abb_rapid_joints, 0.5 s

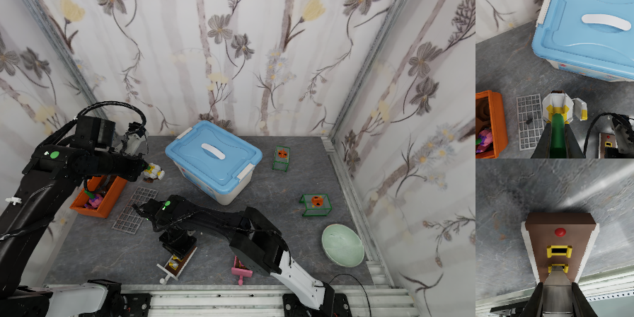R joints 66 135 114 -69 -17 95, 143 134 52, -27 14 -95, -49 -87 1, 27. L joints -12 78 89 -63 6 12, 333 224 296, 57 -21 -79, -41 -91 -5, 14. Camera -57 -60 803, 63 -1 -77, 0 -100 1
T_ROB_R: MoveAbsJ [65.6,134.6,114.3,-68.7,-17.4,95.2], vmax, fine, tool0;
T_ROB_R: g_MoveTo 27.5;
T_ROB_L: MoveAbsJ [-11.5,78.5,89.0,-63.4,6.5,12.1], vmax, fine, tool0;
T_ROB_L: g_MoveTo 13.9;

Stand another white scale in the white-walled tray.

T_ROB_R: MoveAbsJ [64.9,134.8,113.1,-67.5,-19.0,95.1], vmax, fine, tool0;
T_ROB_R: g_MoveTo 24.3;
T_ROB_L: g_MoveTo 0.0;
